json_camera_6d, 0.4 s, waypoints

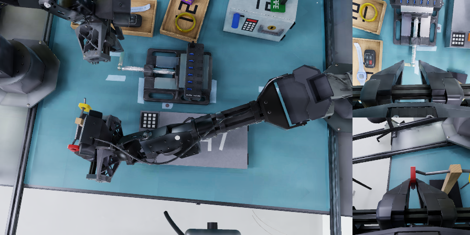R -233 80 681, -87 11 48, 9 -92 38, 7. L -132 -175 654, 41 17 89, 1 98 -19, 25. Camera 790, 1 -20 -98
{"right": {"position": [-0.233, 0.080, 0.681], "rotation": [-0.490, -0.376, -0.786, 0.092, -0.919, 0.382], "gripper": 0.007}, "left": {"position": [-0.132, -0.175, 0.654], "rotation": [0.911, -0.084, -0.403, 0.005, 0.981, -0.193], "gripper": 0.025}}

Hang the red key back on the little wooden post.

{"right": {"position": [-0.235, 0.071, 0.679], "rotation": [-0.483, -0.387, -0.785, 0.103, -0.916, 0.388], "gripper": 0.000}, "left": {"position": [-0.132, -0.176, 0.654], "rotation": [0.911, -0.085, -0.404, 0.006, 0.981, -0.193], "gripper": 0.024}}
